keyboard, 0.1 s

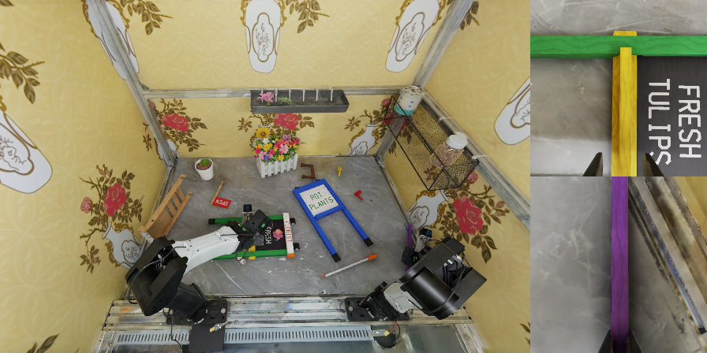R 558 873 321, 20 87 45, 91 1 -41, 10. L -71 815 392, -2 87 50, 100 -1 5, 31. Camera 889, -1 76 65, 100 1 0

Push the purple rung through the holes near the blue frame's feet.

R> r10 x10
